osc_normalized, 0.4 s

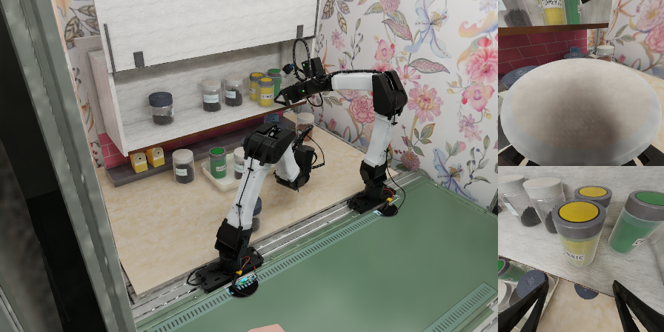R 465 -238 255, 83 26 -50, 30 -95 -1, 85. L 269 -138 97, 85 -49 -21, -51 -86 -4, 79. Camera -668 694 866, 69 -47 -54, -56 -83 0

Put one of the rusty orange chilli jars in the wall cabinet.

[-0.165, -0.107, -0.160, 0.020, -0.075, -0.172, -0.99, 0.110, 0.218, 0.253, 0.006, 0.006, 0.106, -0.30]
